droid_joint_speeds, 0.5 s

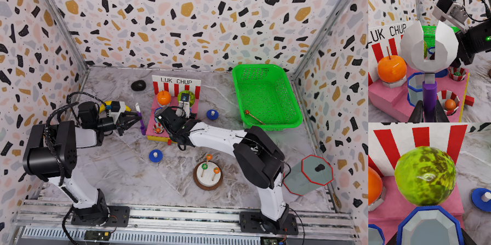R joints 53 119 83 -15 48 44, 398 19 107, 84 -11 -52, -15 -99 -2, 55. L joints 10 102 35 43 78 24, 353 202 133, 37 -92 -7, -93 -37 -1, 12. Camera -102 14 843, 53 0 -85, 4 -100 2

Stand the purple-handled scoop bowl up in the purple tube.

[0.01, 0.02, -0.10, 0.11, 0.01, 0.01, 0.48, 0.01, 0.07, -0.05, 0.10, 0.01, 0.02, 0.95]
